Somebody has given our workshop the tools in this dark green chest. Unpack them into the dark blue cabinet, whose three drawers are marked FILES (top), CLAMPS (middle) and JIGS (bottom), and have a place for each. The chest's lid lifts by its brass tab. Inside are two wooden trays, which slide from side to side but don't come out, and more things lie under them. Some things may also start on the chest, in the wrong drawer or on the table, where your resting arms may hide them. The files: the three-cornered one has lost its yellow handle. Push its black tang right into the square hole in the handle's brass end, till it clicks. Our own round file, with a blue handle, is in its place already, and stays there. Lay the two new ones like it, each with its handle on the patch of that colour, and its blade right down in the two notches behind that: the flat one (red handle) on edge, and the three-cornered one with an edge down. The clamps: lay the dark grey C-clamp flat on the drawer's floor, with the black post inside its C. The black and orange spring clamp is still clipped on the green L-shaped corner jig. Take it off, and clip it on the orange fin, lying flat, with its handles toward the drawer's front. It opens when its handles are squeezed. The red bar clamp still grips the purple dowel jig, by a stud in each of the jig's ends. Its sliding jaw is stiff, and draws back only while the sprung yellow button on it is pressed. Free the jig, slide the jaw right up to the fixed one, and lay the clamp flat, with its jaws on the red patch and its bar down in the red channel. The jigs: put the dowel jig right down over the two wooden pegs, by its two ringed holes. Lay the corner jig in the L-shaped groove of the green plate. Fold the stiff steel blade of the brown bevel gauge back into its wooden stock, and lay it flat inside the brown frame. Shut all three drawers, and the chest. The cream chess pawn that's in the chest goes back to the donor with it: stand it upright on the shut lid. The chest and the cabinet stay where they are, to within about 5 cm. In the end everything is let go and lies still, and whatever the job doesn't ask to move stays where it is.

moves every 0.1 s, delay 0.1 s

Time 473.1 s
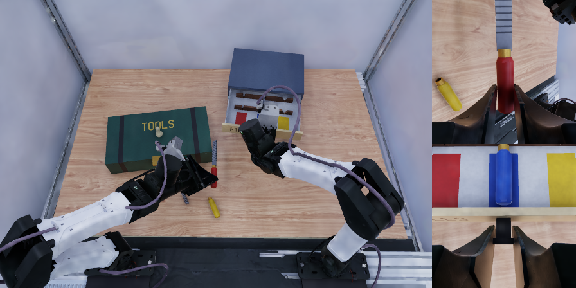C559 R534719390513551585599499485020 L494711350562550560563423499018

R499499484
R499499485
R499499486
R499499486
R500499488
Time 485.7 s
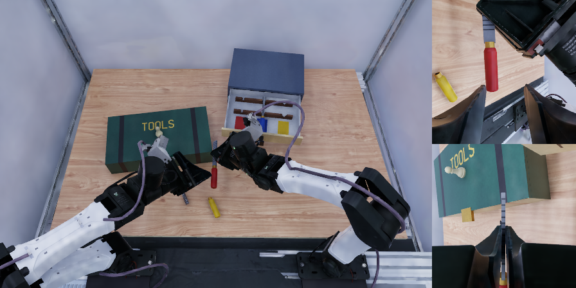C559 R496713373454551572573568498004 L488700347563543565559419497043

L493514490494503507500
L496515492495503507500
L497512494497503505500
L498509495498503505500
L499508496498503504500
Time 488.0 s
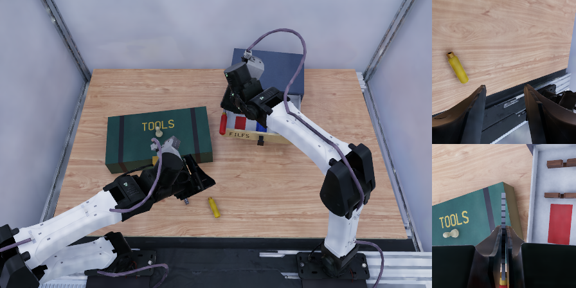C559 R506690408482562577592538492004 L492706343551565556576435507043

R547542532483503464498 L494545492482481540500
R537550508483502472498 L491541491483482541500
R528551486483501479498 L489540490484483540500
R519539486487500486498 L486541487485484540500
R513532491491501489498 L480540487490488531500
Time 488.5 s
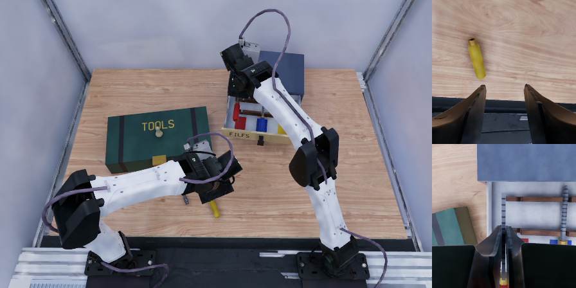C559 R516700421503573569599509487004 L500721342508591541592478531043

R511532493492501490498 L475536488495492521500
R510525495493501492498 L473527490499495513500
R509523495494502492498 L476522493501497510500
R509522496494502492498 L480520495501498508500
R509521496494502493498 L484518496502498507500
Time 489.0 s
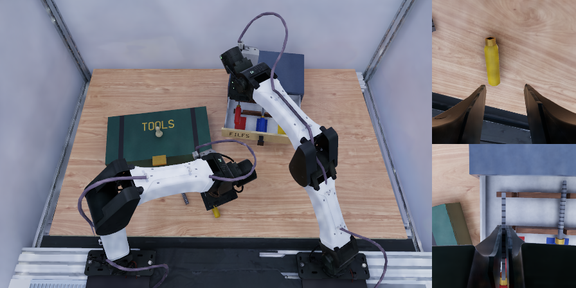C559 R517703420504574567599506488004 L498732340490594533592496539043

R509521496494502493498 L484515496502499508500
R509519496495502493498 L484513496501499508500
R508516496496502494498 L483511496501499508500
R506509497498501495498 L483511495501499508500
R504502498 L482510495501499508500
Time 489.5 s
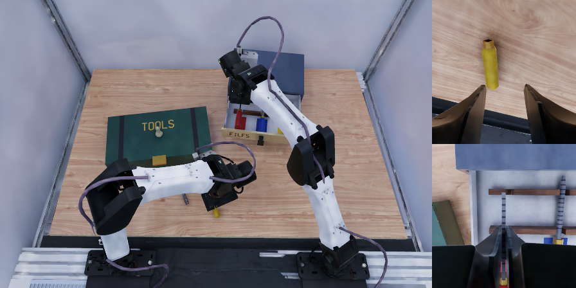C559 R518708419509577563599500486004 L498733340491594534592495539043

R502500499 L482511495501499509500
L484509495501499508500
L489505496501500506500
L492502497500500504500
L495500498
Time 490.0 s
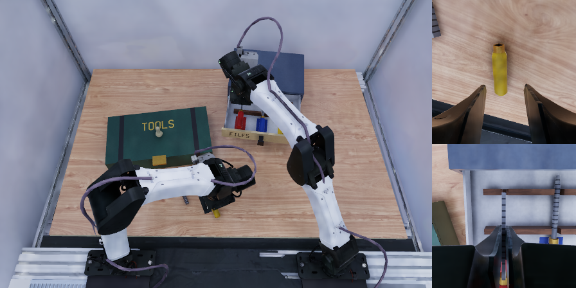C559 R519708419511577563599498486004 L495736340486593535592499540043

L497499499
hold
hold
hold
R499498501
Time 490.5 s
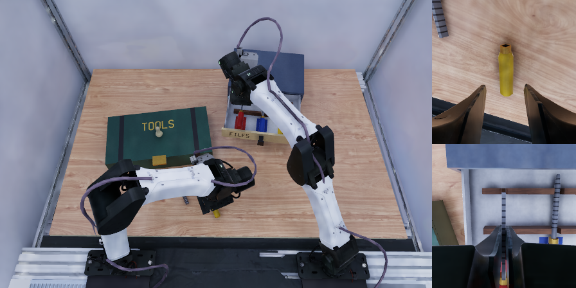C559 R520709419511577563599498486004 L494736339484592535592501540043

R499498501
R499498501
R499498501
R499498500
R499498500
R499498501
R500500502500500501498 L503502499
R500503503 L503504498
R500506505498500502498 L505508497
R500510507498500502498 L506512496
R500511510498499502498 L505515496
R501511512498499502498 L504516497
R500507512 L502513498
R500504512 L502512499500499498494
R500504510 L503511499500499498494
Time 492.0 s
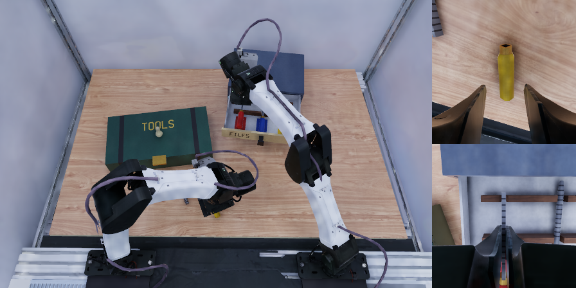C559 R520711422511578562599497486004 L494740338483592534592502539043

R500504509 L502511498
R501507507501500501498 L502510499
R502509505503500501498 L502511498
R502509504505500501498 L502510498
R501500504507500502498 L502509498
